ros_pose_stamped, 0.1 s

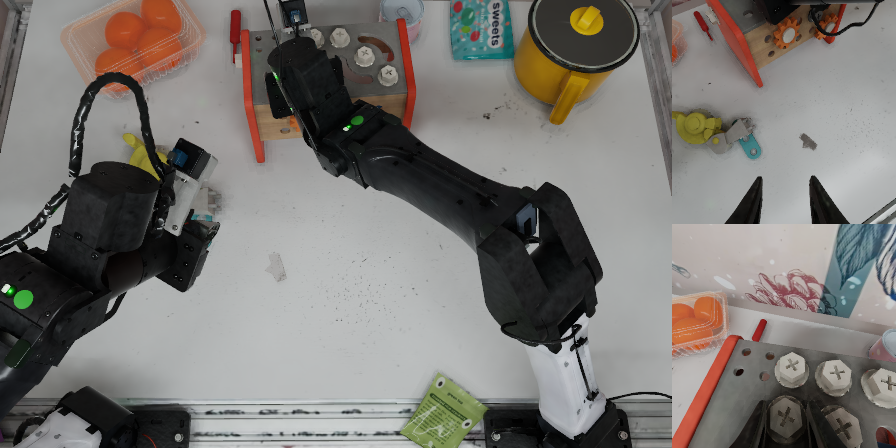R 505 63 167, 84 25 -48, 28 -96 -2, 29. L 239 165 228, 54 -33 -78, -51 -86 1, 32. Camera 12 10 876, 33 -1 -94, 0 -100 1
right_pose: {position: {x: 0.5049, y: 0.0632, z: 0.1670}, orientation: {x: -0.852, y: -0.117, z: -0.504, w: 0.079}}
right_gripper: {position: 0.0285}
left_pose: {position: {x: 0.2385, y: 0.1647, z: 0.2284}, orientation: {x: 0.910, y: -0.247, z: 0.319, w: 0.092}}
left_gripper: {position: 0.0322}

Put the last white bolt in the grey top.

right_pose: {position: {x: 0.4791, y: 0.0518, z: 0.1687}, orientation: {x: -0.858, y: -0.120, z: -0.494, w: 0.072}}
right_gripper: {position: 0.0000}
left_pose: {position: {x: 0.2383, y: 0.1647, z: 0.2282}, orientation: {x: 0.910, y: -0.247, z: 0.319, w: 0.093}}
left_gripper: {position: 0.0321}
